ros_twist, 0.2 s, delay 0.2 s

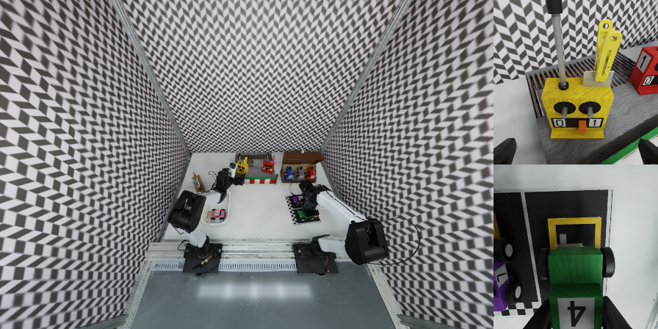R 190 -290 73, -2 -15 -99, -99 -12 3, 38. L 438 132 144, 86 -43 -29, -45 -89 0, 105. Camera -112 59 896, 63 1 -77, 0 -100 -1

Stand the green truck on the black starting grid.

right_twist: {linear: {x: 0.002, y: 0.003, z: 0.001}, angular: {x: -0.01, y: 0.01, z: 0.00}}
right_gripper: {position: 0.000}
left_twist: {linear: {x: -0.002, y: 0.000, z: -0.006}, angular: {x: 0.01, y: 0.02, z: 0.01}}
left_gripper: {position: 0.105}
